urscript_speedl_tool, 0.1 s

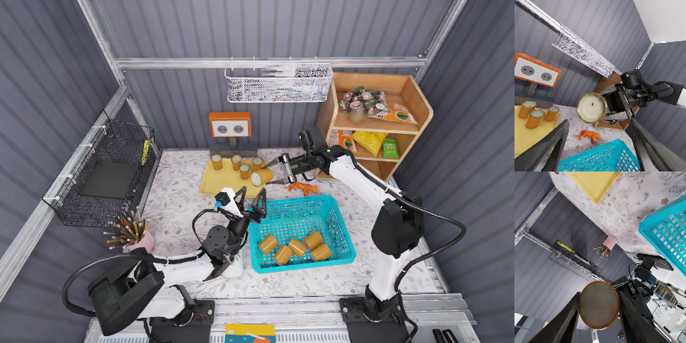R 27 613 487, -91 40 -6, 30 58 -75, 49. L -19 594 409, 38 -27 88, 74 -49 -47, 77. Camera 873, -1 77 63, 100 1 0

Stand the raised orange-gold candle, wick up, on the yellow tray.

speedl(in_tool([0.000, 0.000, 0.000, 0.01, 0.01, -0.02]), a=5) # right
rq_move(240) # right
speedl(in_tool([-0.005, -0.002, 0.004, 0.00, 0.00, 0.00]), a=5) # left
rq_move(34) # left
